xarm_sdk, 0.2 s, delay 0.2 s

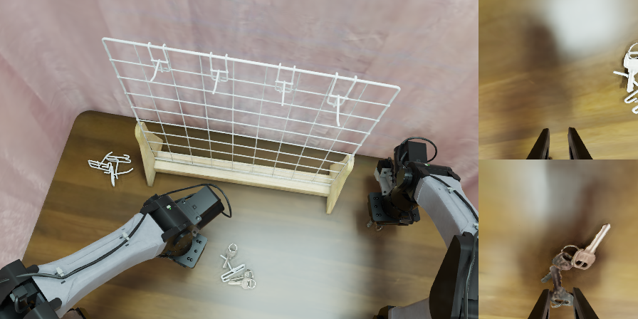R 259 -345 36, -3 0 -100, 0 -100 0, 24. L 177 117 75, -1 3 -100, -43 -90 -2, 21. Camera 16 2 947, 40 -1 -92, -1 -100 1
right.set_servo_cartesian([259.0, -345.2, 35.8, -179.7, 1.6, 0.1])
right.set_gripper_position(224)
left.set_servo_cartesian([176.6, 116.7, 75.1, -179.0, 1.4, -25.7])
left.set_gripper_position(190)

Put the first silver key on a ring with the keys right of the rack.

right.set_servo_cartesian([263.8, -348.5, 25.4, -179.8, 0.8, 0.3])
right.set_gripper_position(351)
left.set_servo_cartesian([152.1, 19.6, 80.5, -179.6, 0.5, -55.8])
left.set_gripper_position(201)
